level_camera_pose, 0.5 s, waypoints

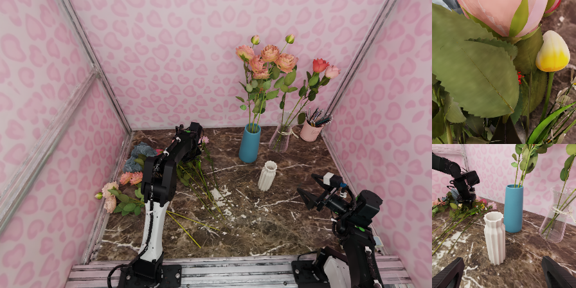R 333 672 357, -64 10 77, 77 0 64, 89. L -149 832 586, -19 95 26, 83 1 56, 0. Camera 876, -1 77 63, 100 1 0
R583668339436510577577500564089 L463708397481595526583501556000

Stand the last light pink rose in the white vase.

R583668339436510576577500564089 L453682408468581548583499556000
